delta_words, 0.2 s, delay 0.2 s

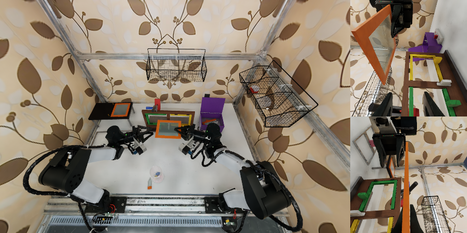R 6 560 362, -95 -1 30, 3 -100 4, 4. L -140 608 383, 95 0 30, 1 100 -4, 40. Camera 801, 0 78 63, 100 0 0

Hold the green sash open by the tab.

R right 33 up 48 near 5 tipnear 16 cw 6 tipleft 3 close 4 L left 2 down 5 away 5 tipnear 8 ccw 8 tipright 7 close 1
